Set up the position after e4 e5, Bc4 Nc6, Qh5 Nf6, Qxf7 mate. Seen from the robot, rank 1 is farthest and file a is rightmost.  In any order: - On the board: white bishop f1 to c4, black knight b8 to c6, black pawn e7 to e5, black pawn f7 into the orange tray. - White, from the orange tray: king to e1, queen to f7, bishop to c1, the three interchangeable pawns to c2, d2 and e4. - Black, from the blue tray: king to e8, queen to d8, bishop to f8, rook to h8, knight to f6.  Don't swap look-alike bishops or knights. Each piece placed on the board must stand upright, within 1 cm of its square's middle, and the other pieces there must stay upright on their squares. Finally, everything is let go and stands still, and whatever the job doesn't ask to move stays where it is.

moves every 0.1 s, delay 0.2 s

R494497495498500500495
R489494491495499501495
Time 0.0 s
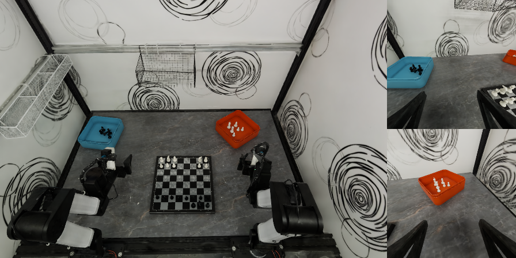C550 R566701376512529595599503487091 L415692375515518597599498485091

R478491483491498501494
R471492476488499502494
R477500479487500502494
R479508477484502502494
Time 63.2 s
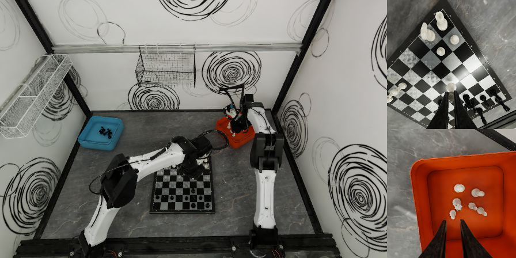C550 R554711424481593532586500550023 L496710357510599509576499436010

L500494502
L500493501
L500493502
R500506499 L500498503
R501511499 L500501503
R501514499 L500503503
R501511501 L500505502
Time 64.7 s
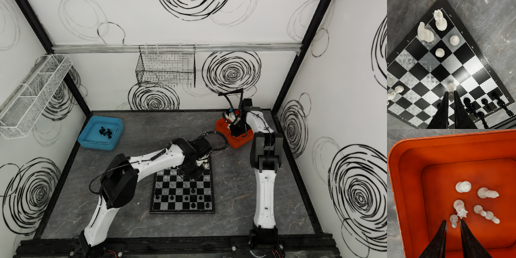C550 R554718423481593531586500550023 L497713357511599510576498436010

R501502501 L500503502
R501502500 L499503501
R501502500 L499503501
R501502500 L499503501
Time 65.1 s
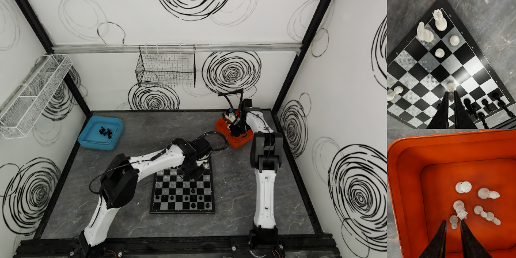C550 R554718423481593532586500550023 L497713357511599510576498436010

R501503500 L500503501
R501502500 L500502501
R501502500 L500503501
R501502500 L499502501
R501502500 L499502501
R501502500 L499503501
R501502500 L500502501
R501502500 L500502501
R501502500 L500502501
R501503500 L500502501
R501503499 L500502501
R500502499 L499502501
R500502499 L499502502
L500502501
L500502501
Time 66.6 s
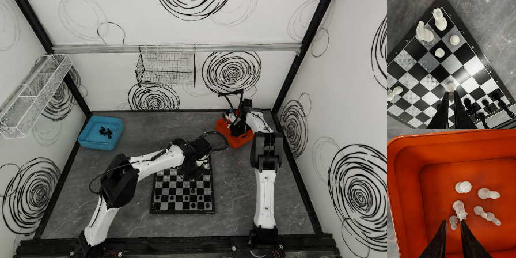C550 R554719423481593532587500550023 L497713357511599510576498436010

L500502501
L500502501
L500502501
R500501500500500500495 L500502501501500500514
R500500500500500500495 L500502501501500500514
R500500500500500500494 L500502500500500500509
R500500500500500500494
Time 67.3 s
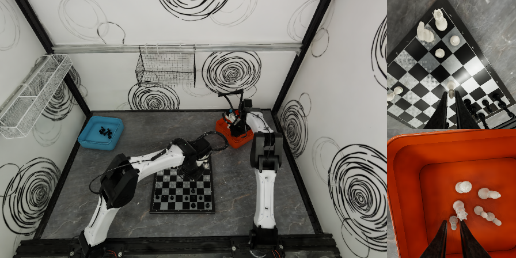C550 R554719423481593532587500550020 L497713357511599511576499436019

R500500500500500500494
R500500500500500500495
R500500500500500500495
R500500500500500500495
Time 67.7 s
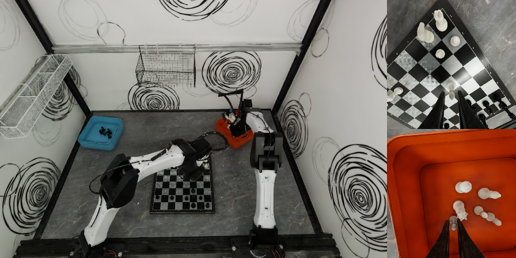C550 R554719423481593532587500550012 L497713357511599511576499436023

R500500500500500500495
R500500500500500500495
R500500500500500500495
R500493500500500500507 L499494500
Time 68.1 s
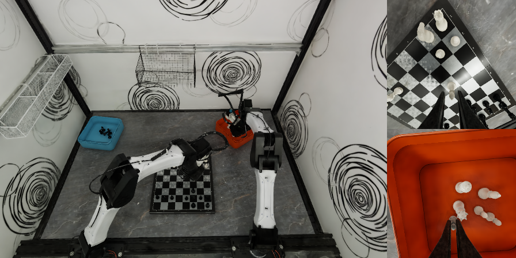C550 R554719423481593532587500550008 L497713357511599511576499436023

R500485500 L499486499
R500475499 L499476499
R500465500 L500465500
R496451497 L491455506501498499506
R492441492 L478451510502497499506
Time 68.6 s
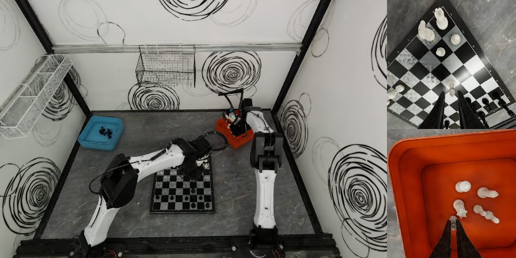C550 R554717423481593532587500550008 L496712357510599510577499436023

R484443484 L464458515502495499500
R478446477 L458461520503494498500
R471447473 L457468520504494497500
R477455480 L469480511502497499500
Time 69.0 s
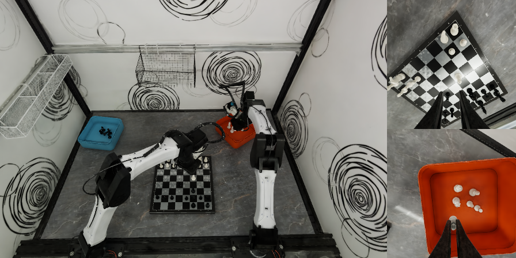C550 R553706423481593532586500550008 L491702361511599512579499439028

R475467477 L471488510502498499500
R474480473 L470491514503497498500
R469485469 L464490517503496498500
R473480484504502499500 L474486517504496496500
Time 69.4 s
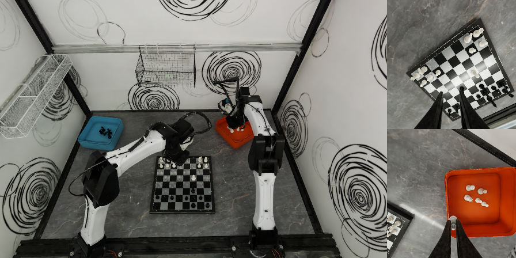C550 R545697416480593530586502552008 L480698367510598514583499444028

R472475489507502500500 L475484520506497495500
R473477488507503500500 L474486519506497495500
R469481479505503500500 L468488520506496496500
R475480486505503500500 L476487517506497496500
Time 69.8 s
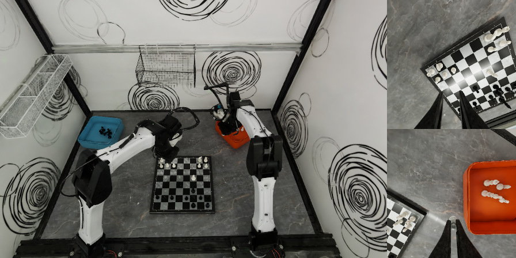C550 R535698408481594527585503552008 L468698372509598516586500449028

R472479486506503500500 L475487519506497496500
R472480485506504500500 L475487519506497496500
R468482478505504500500 L469487522506497495500
R474480485506503501500 L476487518506497496500
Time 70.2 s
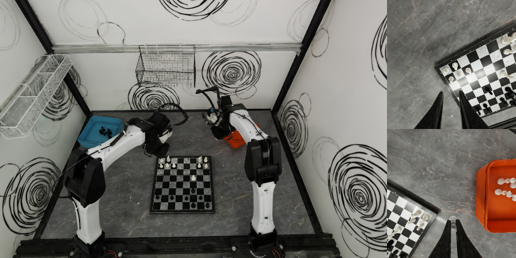C550 R526698401481595526585502552008 L458698377509598519589500453028

R474481486506503501500 L475487518506497496500
R474484485506504501500 L475487519507498496500
R470487480505504500500 L469487521507497496500
R474486485505503501500 L475487518506497497500
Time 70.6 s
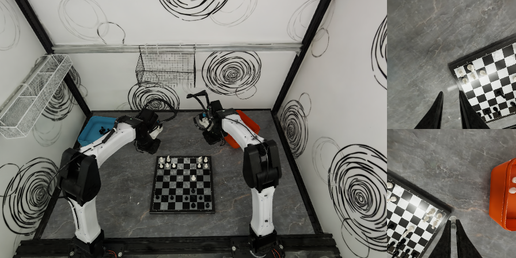C550 R517697394481595527585502552008 L448698383509597521591500459028

R473487486506503501500 L475486519507497497500
R474489485506504502500 L475486520507498496500
R470492481506504501500 L470487523507497496500
R475489486506503501500 L475487519507497497500
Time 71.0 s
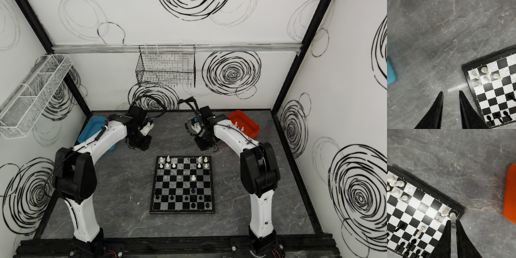C550 R508699387482595526585501553008 L438698388509597524593500463028

R474491488506503502500 L475488521507497497500
R476495489506504502500 L475488523507498497500
R473500485505504502500 L470489527507497497500
R477495489505504502500 L476489524507497497500
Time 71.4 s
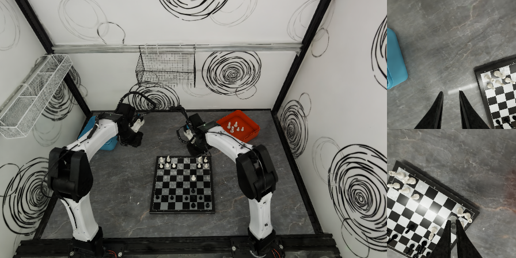C550 R500702380483595526585501553008 L428697392509596527595500469028

R480496493506503503500 L475491526507497498500
R484500496506504503500 L475494527506498498500
R485506495505504502500 L470494531506497497500
R487500498505503502500 L476494526506498498500
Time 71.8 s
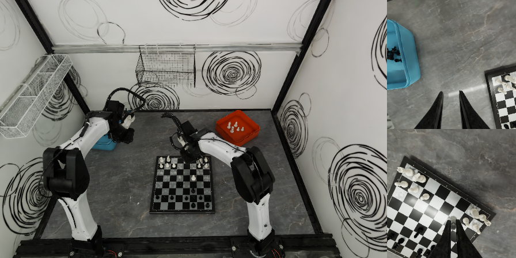C550 R493706375482595526585501553008 L418696397508595531596500474028

R488498501505502502500 L473494525506497498500
R493501503505503502500 L473494526506497498500
R495505503504503501500 L468493531507497498500
R496504502503502500500 L475494525506497498500
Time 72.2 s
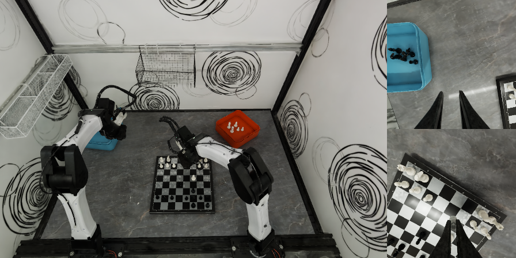C550 R490709373482594528586501552008 L408696402507594533598500479028

R495499503503501501500 L474496524506497498500
R496498503503501500500 L473496526506497498500
R497498502 L467496531507497498500
R497498502 L475497525506498498500
